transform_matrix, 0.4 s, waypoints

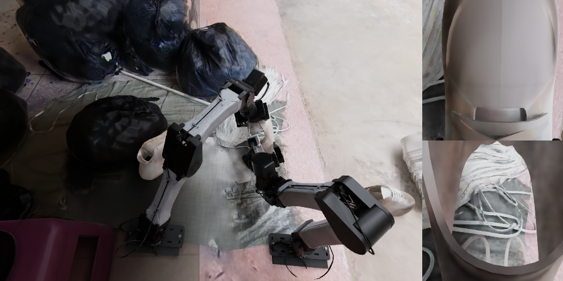R 332 -125 96, 93 -9 -35, 10 -87 48, 94. L 414 -88 162, 22 -41 -89, 9 -90 43, 75. Camera -110 49 844, 53 3 -85, 8 -100 1
right matrix: 0.347 0.103 0.932 0.332 0.488 -0.869 -0.086 -0.125 0.801 0.485 -0.352 0.096; gripper: 0.094
left matrix: 0.972 0.088 0.218 0.414 0.173 -0.897 -0.408 -0.088 0.160 0.434 -0.887 0.162; gripper: 0.075

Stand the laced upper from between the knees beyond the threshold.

right matrix: 0.270 0.081 0.959 0.351 0.464 -0.884 -0.056 -0.118 0.844 0.460 -0.277 0.121; gripper: 0.095
left matrix: 0.972 0.088 0.217 0.414 0.173 -0.897 -0.407 -0.088 0.159 0.433 -0.887 0.162; gripper: 0.050
